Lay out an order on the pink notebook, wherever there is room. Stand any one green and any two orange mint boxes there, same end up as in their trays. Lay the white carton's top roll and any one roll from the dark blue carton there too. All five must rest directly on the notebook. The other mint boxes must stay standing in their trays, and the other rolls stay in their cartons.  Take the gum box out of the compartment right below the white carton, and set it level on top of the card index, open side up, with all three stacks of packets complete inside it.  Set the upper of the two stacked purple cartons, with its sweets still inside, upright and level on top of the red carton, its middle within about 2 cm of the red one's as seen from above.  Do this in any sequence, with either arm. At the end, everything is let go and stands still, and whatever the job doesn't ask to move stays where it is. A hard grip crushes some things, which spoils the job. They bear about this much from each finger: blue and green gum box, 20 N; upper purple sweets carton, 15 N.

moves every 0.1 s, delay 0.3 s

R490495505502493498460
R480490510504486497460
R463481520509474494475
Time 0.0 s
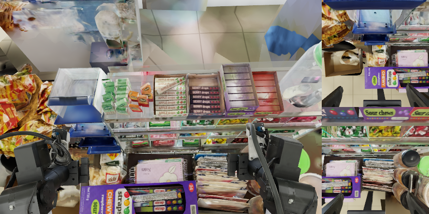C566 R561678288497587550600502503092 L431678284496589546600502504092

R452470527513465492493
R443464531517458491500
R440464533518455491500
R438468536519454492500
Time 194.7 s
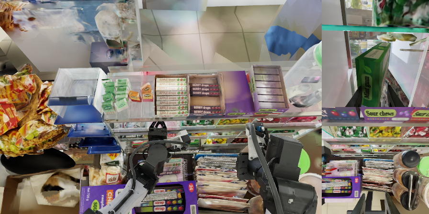C566 R561678288496586550600502503027 L499700332510515598503599485035

L485493506502493501500
L486493506502493501500
L485493506502493501500
L493474501506496497512
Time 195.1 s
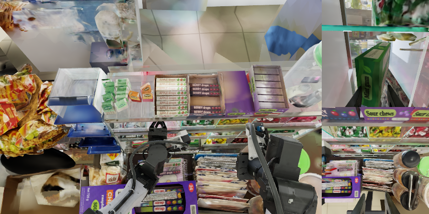C566 R561678288496586550600502503027 L499700332510515598502599485035

L501454497511499494512
L500453497511498493506
L500454498511498494500
L498463499509498495500
L497472500507498496500
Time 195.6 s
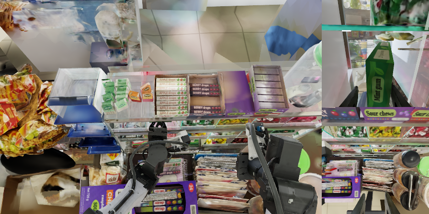C566 R561678288496586550600502503027 L499701332510516598502599484046

L497480501505499497500
L498486501503499498500
L499486502503499498500
L499484506505495499500
L499480509506492499500
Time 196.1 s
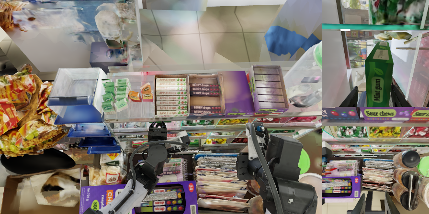C566 R561678288496586550600502503027 L499703332510517598501598483046

L499478509506492499500
L498479510506491500500
L499481511506491500500
L499481510505491500500
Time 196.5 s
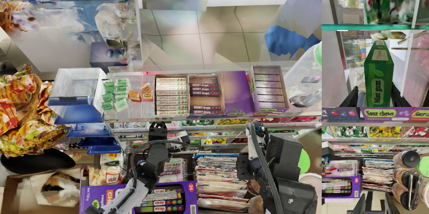C566 R561678288496586550600502503027 L499704333507518598500598482046

L499483510504493500500
L499485510503495499500
L499485509503496499500
L500485507503497499500
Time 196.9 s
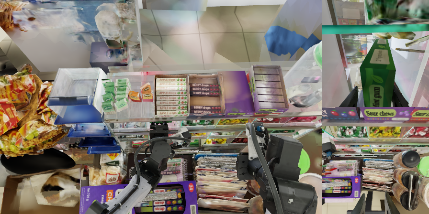C566 R561678288496586550600502503027 L499704335502517599500599483046

L501485505503498499500
L501485504503498499500
L501485504504498499500
L501485504504498499500
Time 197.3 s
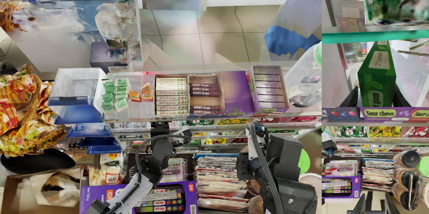C566 R561678288496586550600502503027 L499704336501517599500599483046

L500486504503497499500
L500486503503498499500
L499486502503498499500
L499487502504498498500
L499487502503498498500
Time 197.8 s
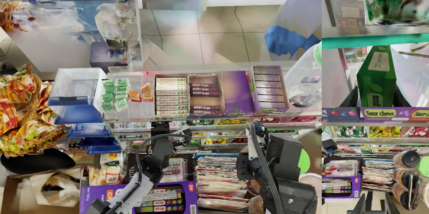C566 R561678288496586550600502503027 L499703337501517599499599483046

L499488501503499499500
L500488501503499498500
L500490500
L500491500
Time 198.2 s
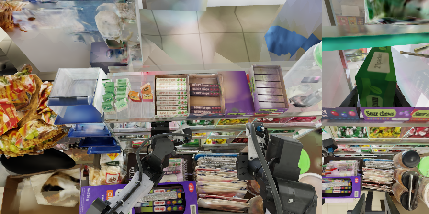C566 R561678288496586550600502503027 L499703338499517599500599483046

L500492500
L500493500
L500494500
L500495499
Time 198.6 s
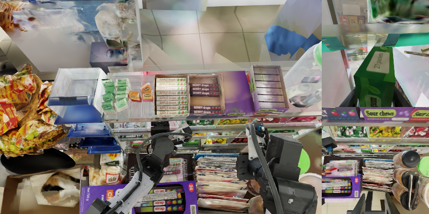C566 R561678288496586550600502503027 L499702338498516599500599484046

L501495499
L501496499
L500496499
L500496500
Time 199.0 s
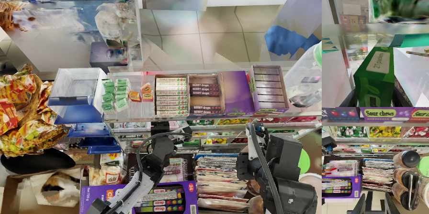C566 R561678288496586550600502503027 L499702338498515599500599485046

L500496500
L500496499
L500497499
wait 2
L500501500500501500495
L500502500500501500495
L501502500499501500495
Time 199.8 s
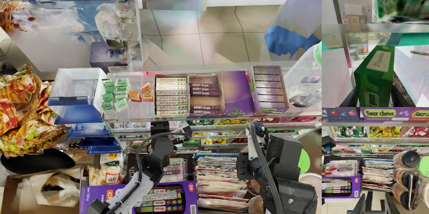C566 R561678288496586550600502503027 L498700338498514599501599486046

L501503499499501501495
L501502499499500501495
L500502500499500501495
L499502500499500501508
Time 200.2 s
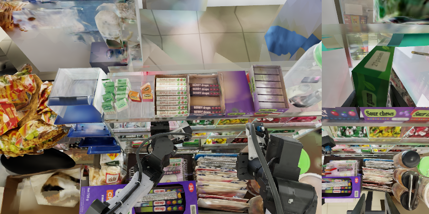C566 R561678288496586550600502503027 L498700338498514599501599486042

hold
hold
hold
hold
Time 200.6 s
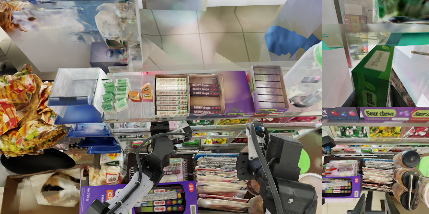C566 R561678288496586550600502503027 L498700338498514599501599486042

L500500497506500501500
L500499494513501501500
L500499489517500502500
L500506487516500505500
L502507480514499506500
L503508475512498507500
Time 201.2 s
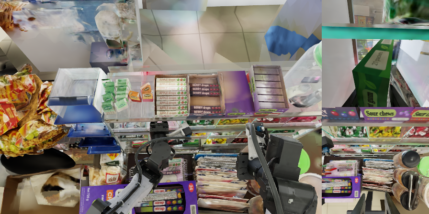C566 R561678288496586550600502503027 L498696336500499600505600501041

L504510468504498507500
L504511463498498507500
L502507455495498506500
L499494449497498502500
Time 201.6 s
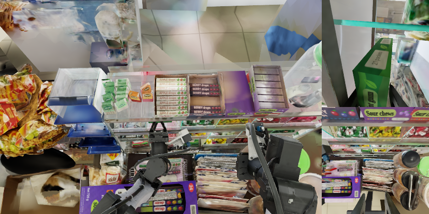C566 R561678288496586550600502503027 L499692328500480598505598520040

L499490445497498501500
L499496444495499501500
L502504446495505502500
L505507448495511502500
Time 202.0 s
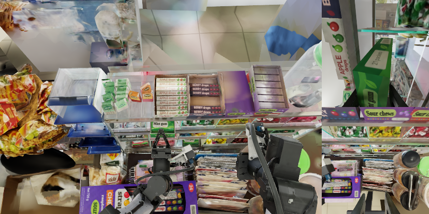C566 R561678288496586550600502503027 L501691312503484599502599516040

L512511461495520502500
L519512471495527501500
L527515480495533501500
L536518483495538501500
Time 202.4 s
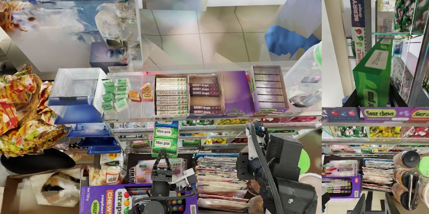C566 R561678288496586550600502503027 L502691295514489598500599511040

L542525486494541503500
L547531486493542505500
L551538485493543506500
L555546485492543508500
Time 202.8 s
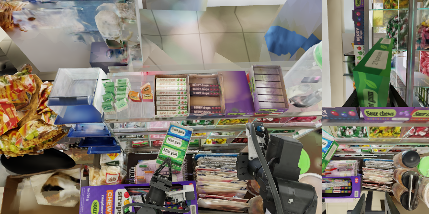C566 R561678288496586550600502503027 L510694291544494590501600506040

L556546485492543508500
L558538485493543506500
L560537483495540506500
L560541480495536508500
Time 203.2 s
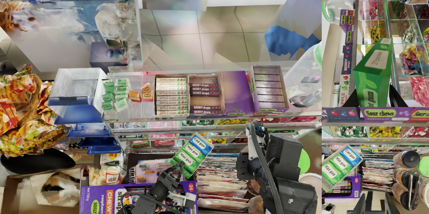C566 R561678288496586550600502503027 L524707289574506567494600497040

L559547479496530509500
L557549479497524510500
L549549479498519509500
L538549483498514508500
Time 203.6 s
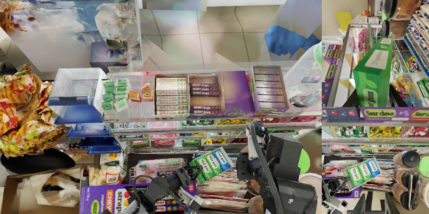C566 R561678288496586550600502503027 L542718286591515537486599493040

L523544490499509505500
L513542493499505503500
L507537494500504502500
L506535494499503502500
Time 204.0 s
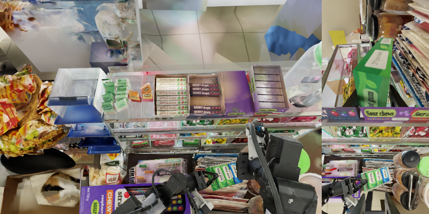C566 R561678288496586550600502503027 L555731281595523523478597494040

L505526494500503502500
L504519494500503502500
L503513495
L503512495
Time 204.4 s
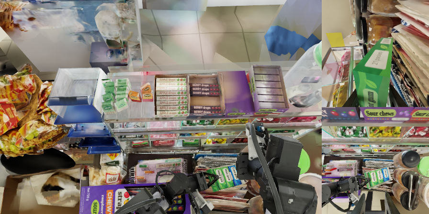C566 R561678288496586550600502503027 L556739281595524522477597494040

L503513494
L503513494
L502512494499502501508
L501509495
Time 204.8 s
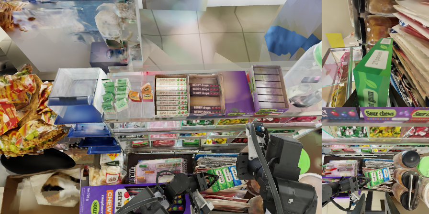C566 R561678288496586550600502503027 L557740281595524522477597495040

L500506497
L500502499499501501508
hold
hold
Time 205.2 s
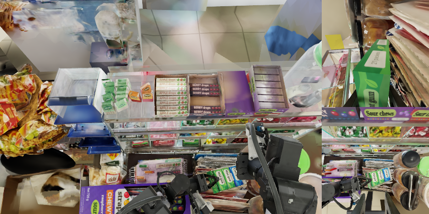C566 R561678288496586550600502503027 L557742280595524520476597495039

hold
hold
L498502500499499503517
L497505500499499507517
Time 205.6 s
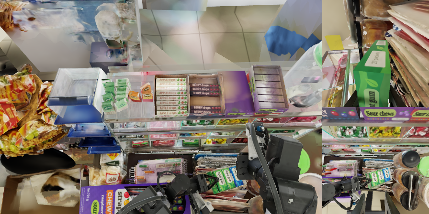C566 R561678288496586550600502503027 L557742279595525519476597494038

L497506501499499509508
L499500503501499508500
L501496505501499510500
L500499506500498514500
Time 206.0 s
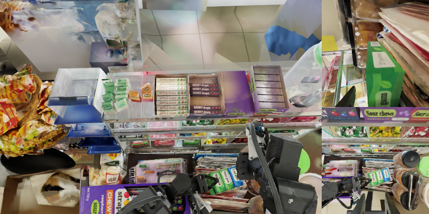C566 R561678288496586550600502503027 L556748278593533517468594490054

L500500506501497516500
L499500506501497516500
L495500506501497516500
L492499506501497517500
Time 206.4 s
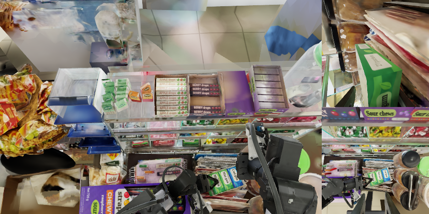C566 R561678288496586550600502503027 L557752278585551513451586486054

L487496505502497513500
L485495505504497510500
L482493503504497506500
L480490503504497504500
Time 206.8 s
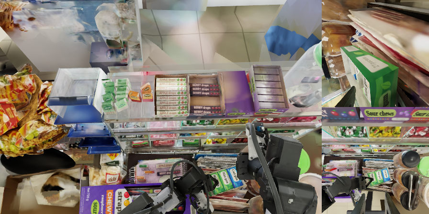C566 R561678288496586550600502503027 L555755277574566510436575484054

L477479501503497503500
L475468499503498502500
L474458501503498500500
L473455502503498499500
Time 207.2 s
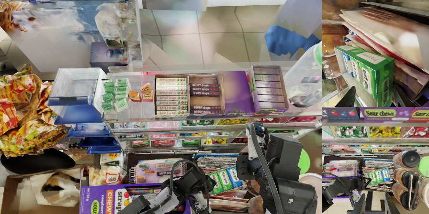C566 R561678288496586550600502503027 L552754276570570510431571484054

L471450498503498500500
L470445495
L471440495
L474439497502499498500
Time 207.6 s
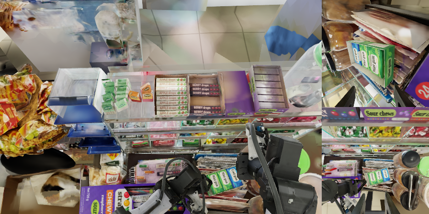C566 R561678288496586550600502503027 L545740276569571512431570485054

L482446501503499496500
L487453503504500495500
L491471502503500497500
L494483502502500498500
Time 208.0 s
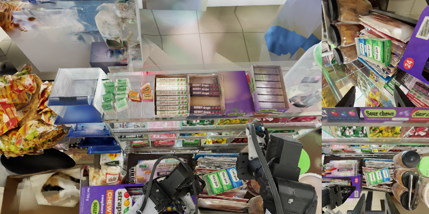C566 R561678288496586550600502503027 L537726273568573511429569483054

L497489502
L497490503
L497490503
L496491503
